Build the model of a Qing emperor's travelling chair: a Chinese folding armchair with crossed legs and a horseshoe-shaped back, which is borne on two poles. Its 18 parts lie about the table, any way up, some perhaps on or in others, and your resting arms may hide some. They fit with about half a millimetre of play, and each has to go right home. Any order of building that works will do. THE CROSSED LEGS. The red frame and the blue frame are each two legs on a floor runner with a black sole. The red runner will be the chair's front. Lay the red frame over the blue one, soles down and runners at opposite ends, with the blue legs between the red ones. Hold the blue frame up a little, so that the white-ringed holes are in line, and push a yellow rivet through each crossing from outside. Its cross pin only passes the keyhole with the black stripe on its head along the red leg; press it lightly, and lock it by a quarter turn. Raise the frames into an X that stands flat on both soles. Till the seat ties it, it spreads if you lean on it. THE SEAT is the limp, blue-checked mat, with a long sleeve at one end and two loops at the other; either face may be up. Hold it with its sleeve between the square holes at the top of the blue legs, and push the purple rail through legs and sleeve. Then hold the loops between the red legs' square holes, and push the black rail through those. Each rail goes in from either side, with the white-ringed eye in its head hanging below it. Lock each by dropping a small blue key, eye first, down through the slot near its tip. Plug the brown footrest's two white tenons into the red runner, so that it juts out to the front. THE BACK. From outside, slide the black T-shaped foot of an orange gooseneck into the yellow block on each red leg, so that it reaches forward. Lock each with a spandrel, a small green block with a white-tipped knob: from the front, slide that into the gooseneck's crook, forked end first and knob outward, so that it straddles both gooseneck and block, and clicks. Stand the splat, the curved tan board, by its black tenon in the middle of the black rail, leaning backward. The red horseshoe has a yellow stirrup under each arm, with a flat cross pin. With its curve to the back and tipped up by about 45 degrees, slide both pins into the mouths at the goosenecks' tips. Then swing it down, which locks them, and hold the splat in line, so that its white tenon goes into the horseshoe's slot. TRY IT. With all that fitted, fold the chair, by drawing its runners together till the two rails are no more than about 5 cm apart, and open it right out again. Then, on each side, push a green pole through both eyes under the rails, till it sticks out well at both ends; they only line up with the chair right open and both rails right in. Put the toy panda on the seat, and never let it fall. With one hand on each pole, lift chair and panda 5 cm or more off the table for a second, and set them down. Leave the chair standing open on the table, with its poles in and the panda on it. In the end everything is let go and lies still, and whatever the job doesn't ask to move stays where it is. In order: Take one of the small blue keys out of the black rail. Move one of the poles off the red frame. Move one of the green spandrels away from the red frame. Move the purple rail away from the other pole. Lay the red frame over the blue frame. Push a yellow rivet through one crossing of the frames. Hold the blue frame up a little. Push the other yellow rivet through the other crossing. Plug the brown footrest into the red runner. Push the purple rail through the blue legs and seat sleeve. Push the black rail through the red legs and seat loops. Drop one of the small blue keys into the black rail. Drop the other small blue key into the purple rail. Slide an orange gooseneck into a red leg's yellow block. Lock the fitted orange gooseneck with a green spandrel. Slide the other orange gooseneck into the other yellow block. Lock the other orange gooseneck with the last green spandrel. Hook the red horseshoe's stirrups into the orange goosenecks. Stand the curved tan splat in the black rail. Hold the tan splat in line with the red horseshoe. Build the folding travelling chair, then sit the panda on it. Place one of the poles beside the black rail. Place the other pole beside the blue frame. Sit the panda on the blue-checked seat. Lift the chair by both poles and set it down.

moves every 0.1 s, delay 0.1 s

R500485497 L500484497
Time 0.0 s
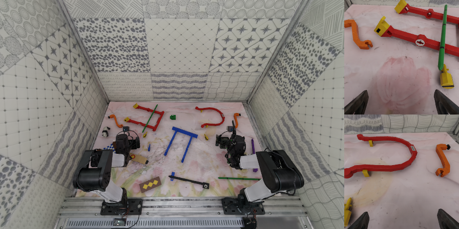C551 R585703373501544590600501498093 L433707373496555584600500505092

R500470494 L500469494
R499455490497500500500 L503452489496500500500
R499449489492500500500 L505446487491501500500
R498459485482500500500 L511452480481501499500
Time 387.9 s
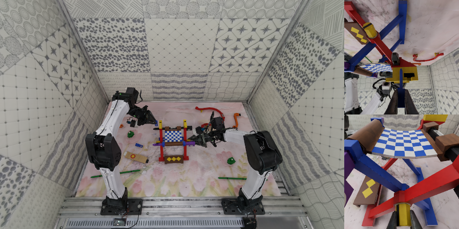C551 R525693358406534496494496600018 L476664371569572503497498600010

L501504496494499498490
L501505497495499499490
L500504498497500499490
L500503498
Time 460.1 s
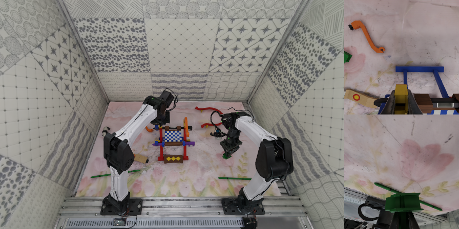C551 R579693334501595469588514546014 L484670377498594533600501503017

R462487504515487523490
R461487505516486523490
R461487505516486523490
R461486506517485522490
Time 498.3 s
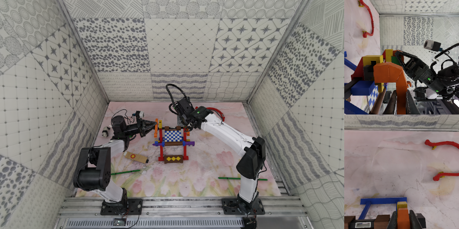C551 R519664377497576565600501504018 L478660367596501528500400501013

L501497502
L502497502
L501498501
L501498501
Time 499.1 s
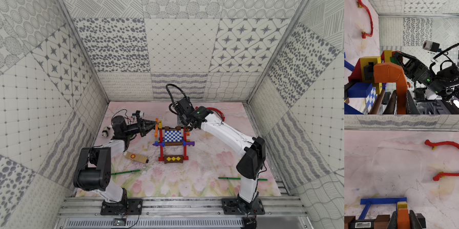C551 R519664377497576565600501504018 L478660368596500529500400501013

L501500501
L503500501
L503500501
L502500501
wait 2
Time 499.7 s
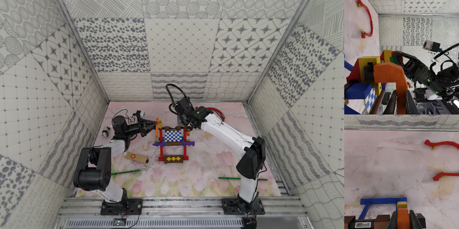C551 R519664377497576565600501504018 L479660368596500529500400501013

L501500502
L503500502
L505500502
L507500502
L508500502
L509500501
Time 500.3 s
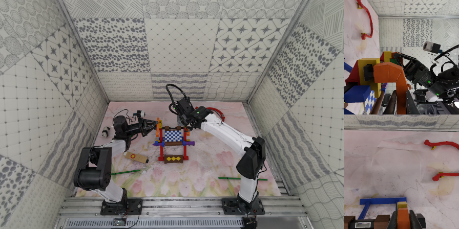C551 R519664377497576565600501503018 L480660368595500530500400500013

L506500501
L503500501
hold
hold
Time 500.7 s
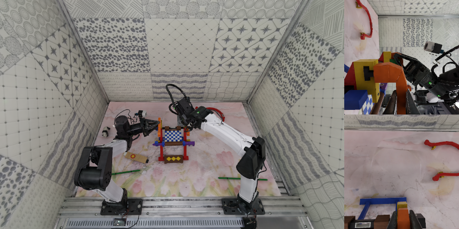C551 R519664377497576565600501503018 L482660368595500530500400500013

hold
hold
hold
hold
hold
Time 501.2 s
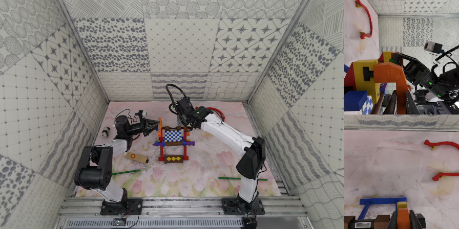C551 R519664377497576565600501504018 L482660368596500529500400500013

hold
L503500500
L506500499500501501490
L507500499
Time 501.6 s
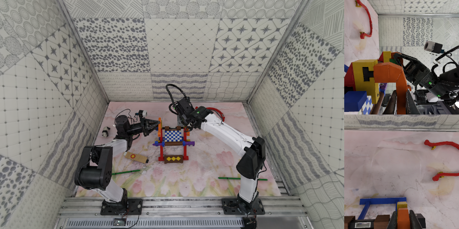C551 R519664377497576565600501503018 L483660369596500529500400501013

L506500499
L505500498
L505500498
L504500498
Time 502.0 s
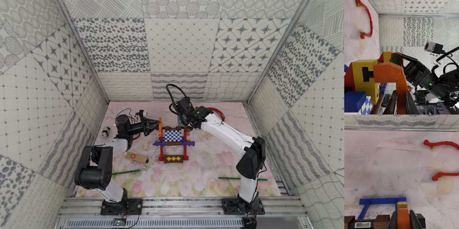C551 R520664377498576565600500503018 L483660369596501529500400501013

L504500497
L503500498
L503500497
L502500497
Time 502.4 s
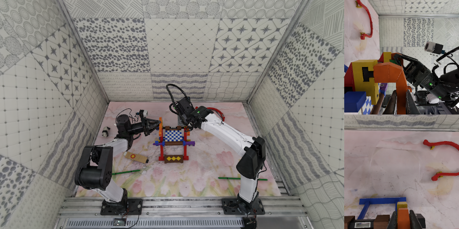C551 R520664377498576565600500503018 L483660369596501529501400500013

L502500497
L502500497
L502500497
L502500497
L501500498
L501500498
L501500498
L501500498
L501500498
L501500498
L501500498499501500518
L501500498499501500518
L500500498500501500515
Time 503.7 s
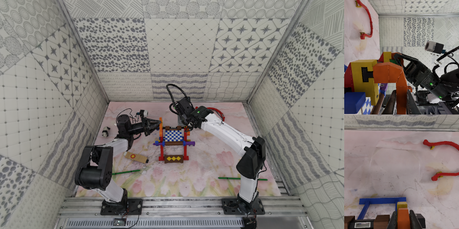C551 R520664377498576565600500503018 L485660368596501527501400501022

L492498505501497499500
L490498507502495499500
L490498507502495500500
L482499502502496500500
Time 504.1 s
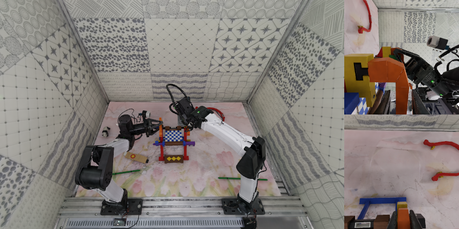C551 R520664377498576564600500503018 L486660367597501525500400502030

L474500497501497500500
L469500492
L469499488
L475505492497496501500
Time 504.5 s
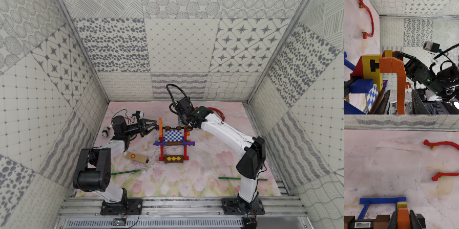C551 R520664377498576564600500503018 L477660367595501530500400502030

L480512497493491501500
L483518502488486502500
L482523507486482503500
L480525512484480506500
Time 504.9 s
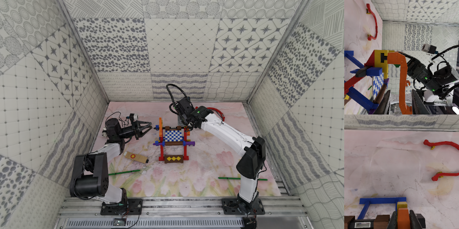C551 R520664377498576564600500503018 L470661366593503537500400507030

L479527513483479508500
L478528513482479510500
L477528513482479511500
L476527513483480513505
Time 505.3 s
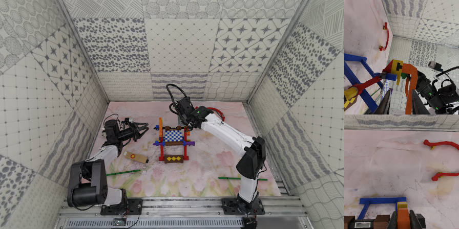C551 R520664377498576564600500503018 L465667368583516553504403523030

L476525513483481514505
L476525512483482516500
L476525511483483517500
L476525509483485518500
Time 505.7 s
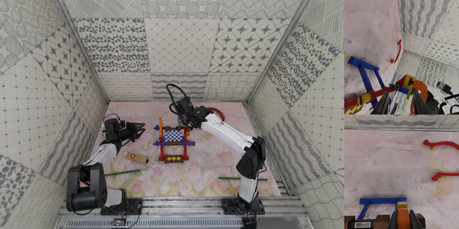C551 R520664377498576564600500503018 L458673372570534563510408539034

L477525507482486519500
L477526506481488520500
L479529505480489521500
L480533504479490521500
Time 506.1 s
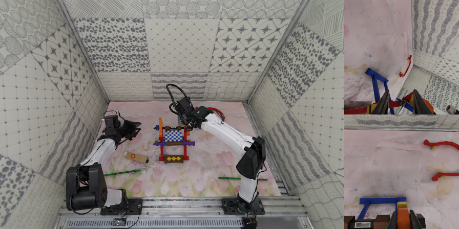C551 R520664377498576564600500503018 L451677376553553566518417552034

L480534502478491521500
L479532501478493522505
L479530500479494523505
L479529499479495523500
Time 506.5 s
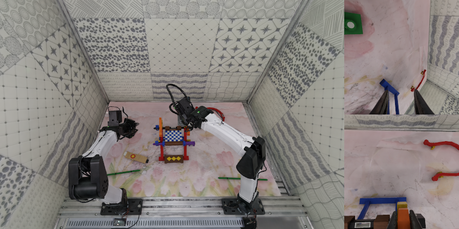C551 R520664377498576564600500503018 L446683379536572559526431567037

L480529497478496523500
L479528497478497524500
L479527496478498524500
L478527495478500524500
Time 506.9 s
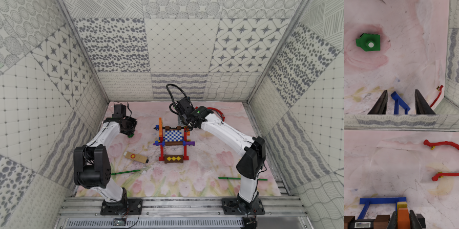C551 R520664377498576565600500503018 L441688381518586548535449579039

L478526494477500524500
L483521491482501519500
L485519490482502518500
L486517489483502516500
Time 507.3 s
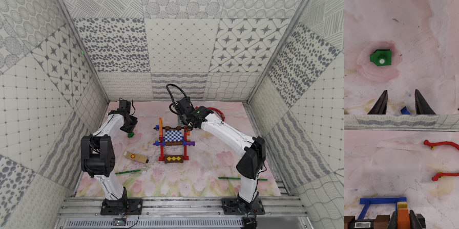C551 R520664377498576565600500503018 L436693383502594535542467585039

L486516493484502516500
L490515491486502513500
L491514489487503512500
L491513491487503512500
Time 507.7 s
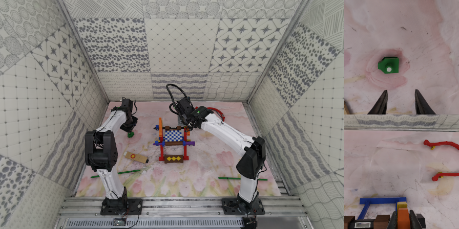C551 R520664377498576565600500503018 L434696384493596527545479587039

L491513493487503513500
L491514494486503513500
L492513492486503512500
L493511490488503509500
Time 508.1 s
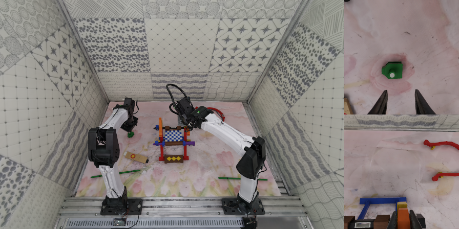C551 R520664377498576565600500503018 L432698385485597520547489587039

L495508489490502507500
L496507489492502506500
L497506490493502505500
L498507491493502505500
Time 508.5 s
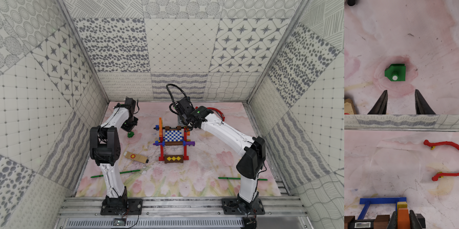C551 R520664377498576565600500503018 L431698385482597517548493587039

L499506493494502504500
L499505495496501503500
L499502497
hold
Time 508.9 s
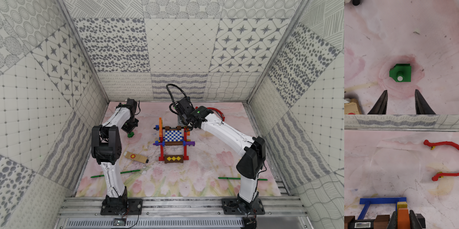C551 R520664377498576565600500503018 L430700383479597512550500587039

hold
L498508501
L497515502
L496521503500499499500
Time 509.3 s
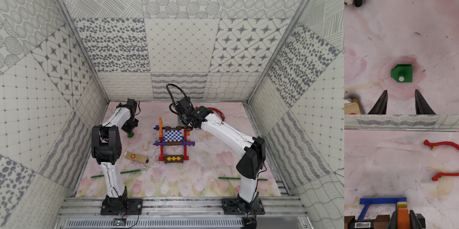C551 R520664377498576565600500503018 L430700383478597512550501587039

L495524503
L496520503
L495516502501498499491
L495513502502498499491
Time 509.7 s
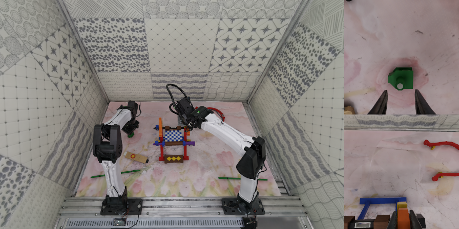C551 R520664377498576565600500503018 L430705383478597511550502586037

L494514502501498499495
L494515502
L493515502
L494514501
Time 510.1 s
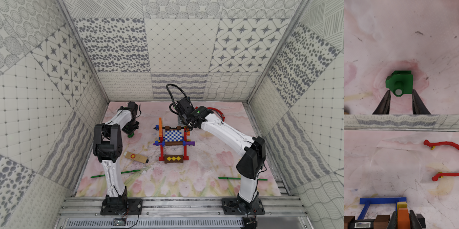C551 R520664377498576565600500503018 L430708384478597512550501587031

L495511500
L496508500
L496507499
L496506499
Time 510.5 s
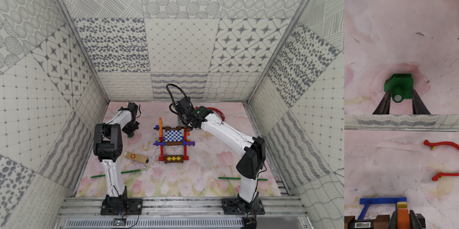C551 R520664377498576565600500503018 L429709384478597512550501587031

L496507498
L496507498
L497505499
L498503500
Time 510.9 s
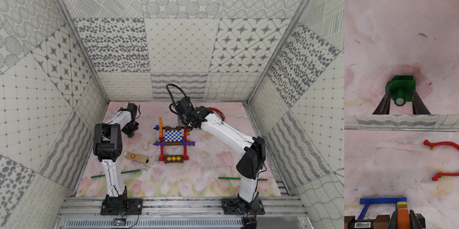C551 R520664377498576565600500503018 L428710384478597511549501587031

hold
hold
hold
hold
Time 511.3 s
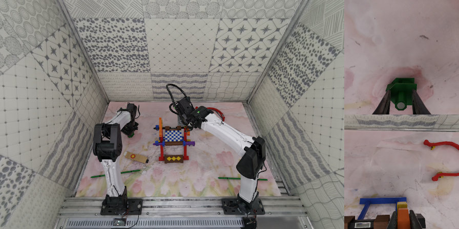C551 R520664377498576565600500503018 L428711384477597512549501587031

hold
L501500500500500500470
L501500500500500500470
L501500499500500500487
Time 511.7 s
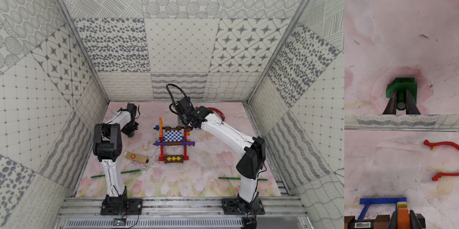C551 R520664377498576565600500503018 L428711384478597512549500587014

L501500499500500500487
L500499500500500500487
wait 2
L500489500
L500480500
L500470500
L500461502
L500466502
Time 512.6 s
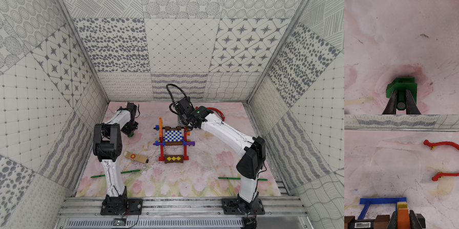C551 R520664377498576565600500503018 L428709384478597510549502587014

L501474500
L501481498
L501482500
L501482502504500500490
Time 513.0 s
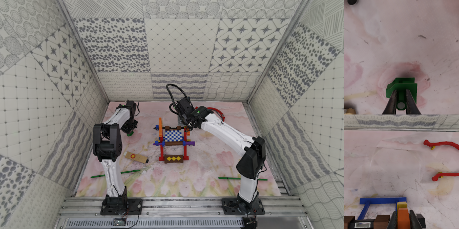C551 R520664377498576565600500503018 L428706383478597508549503587014

L501482503504500500490
L501483503504500500490
L500488503
L500495502
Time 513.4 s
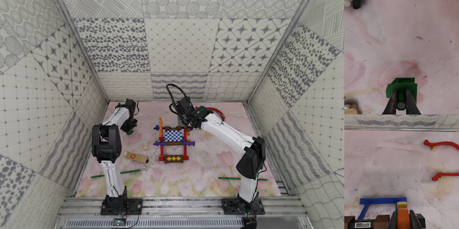C551 R520664377498576565600500503018 L428702384478597511549501587014

hold
L500502500
L500502500
L500502500
L500502500
L500502500
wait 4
L502480499
L504457498
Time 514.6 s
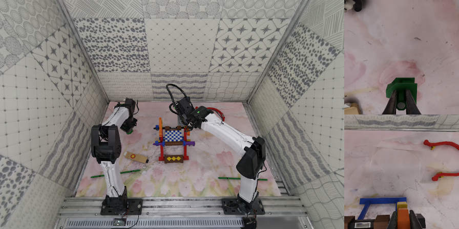C551 R520664377498576565600500503018 L428700384478597512549501587014

L507439492500500498490
L510433482499500496490
L515443459496501490490
L519452443494501484490
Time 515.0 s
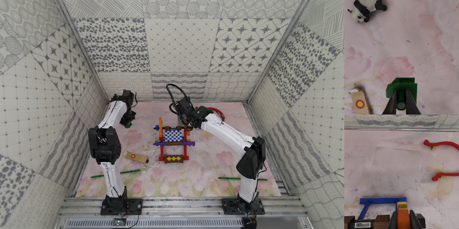C551 R520664377498576565600500503018 L429683385480597516549496587014

L520466438494501481490
L520477441495501479490
L517487449495501480490
L516490453497501480490
